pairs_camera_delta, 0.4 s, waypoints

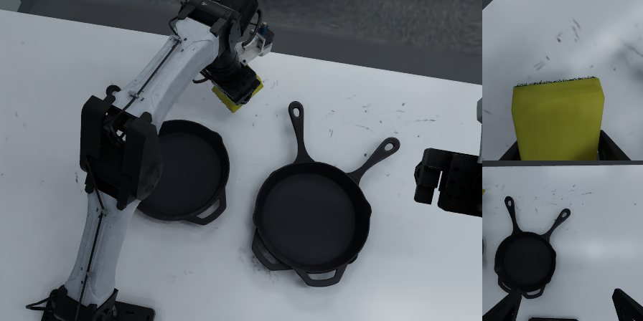R 286 23 533, 7 -10 99, 98 17 -5, 95. L -15 -148 840, 15 26 95, 69 66 -29, 66. Camera 811, 0 -36 -93

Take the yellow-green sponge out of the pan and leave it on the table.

R: position x=+0 y=+0 z=+0 | L: position x=+4 y=+33 z=+57 rotation rx=-4.4 ry=-0.4 rz=+0.3 grip=-6
